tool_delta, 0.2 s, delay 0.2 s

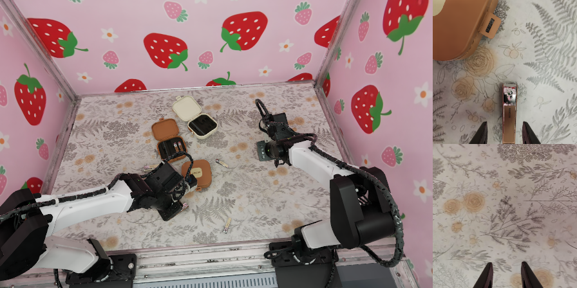R 163 757 481, -9 85 52, 99 0 17, 29. L -151 802 294, 23 95 19, 59 1 -81, 34. Camera 849, -2 83 56, 100 2 0

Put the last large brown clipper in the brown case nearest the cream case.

R500500500500500500501 L498503504498498501501
